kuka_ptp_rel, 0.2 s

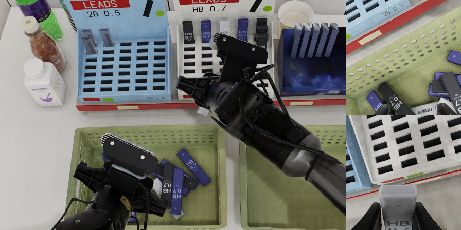R joints 49 111 -103 -23 54 70, 389 36 191, 57 22 -79, -11 -93 -34, 19. L joints -65 66 -46 48 60 -58, 241 161 176, 68 1 -73, -28 -92 -27, 30. Camera -3 -3 879, 44 14 -89, 10 -99 -10

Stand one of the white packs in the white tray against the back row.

R: PTP_REL {A1 0.77, A2 0.89, A3 2.30, A4 -10.49, A5 -1.48, A6 4.32}
R: GRIP(12.5)
L: PTP_REL {A1 2.94, A2 -1.35, A3 -0.69, A4 -5.56, A5 -0.02, A6 0.61}
L: GRIP(30.2)
